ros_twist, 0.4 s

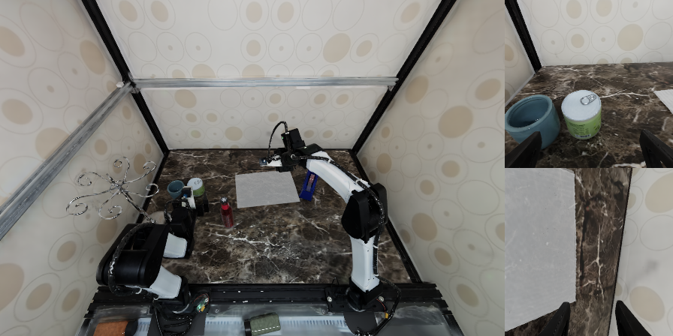R 506 -56 167, 54 32 -78, 79 11 60, 44. L 365 310 106, 98 7 -18, 6 -100 -7, 95. Camera -57 62 796, 64 -1 -77, -1 -100 1

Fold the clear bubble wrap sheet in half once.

right_twist: {linear: {x: 0.001, y: 0.001, z: 0.001}, angular: {x: 0.00, y: 0.00, z: 0.00}}
right_gripper: {position: 0.045}
left_twist: {linear: {x: 0.000, y: 0.000, z: 0.000}, angular: {x: 0.00, y: 0.00, z: 0.00}}
left_gripper: {position: 0.095}
